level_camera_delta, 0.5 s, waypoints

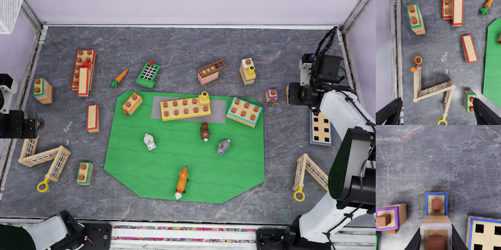R 334 810 436, 2 87 50, 100 0 -3, 31. L -436 667 280, 2 91 40, 100 -1 -2, 92. Camera 863, -2 93 38, 100 2 0

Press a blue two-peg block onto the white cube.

R500503500500500500469 L500500500500500500500
